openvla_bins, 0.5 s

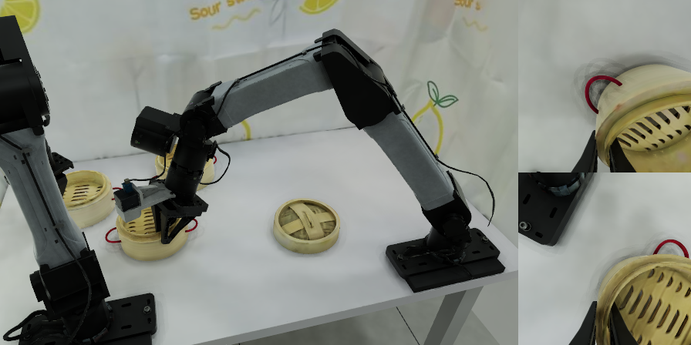R -172 114 752, -34 90 27, -65 -43 62, 15. L -408 65 821, 0 81 59, 59 -48 65, 14. Camera 595, 0 -80 -60

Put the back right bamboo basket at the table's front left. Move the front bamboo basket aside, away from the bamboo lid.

128 128 128 129 128 128 0 128 128 128 127 129 128 0
